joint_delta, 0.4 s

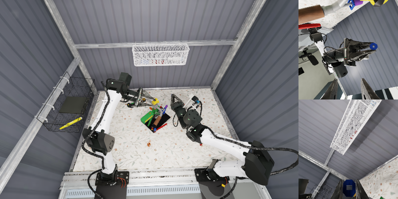R joints 43 76 46 40 28 54, 358 -79 342, 96 24 16, 26 -47 -84, 21. L joints -16 106 120 -83 66 -85, 307 54 361, -11 -92 -37, 85 -28 44, 37. Camera -118 74 898, 64 -1 -77, -3 -100 -1

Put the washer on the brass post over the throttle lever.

R615570489738605484479 L500500500500500500501
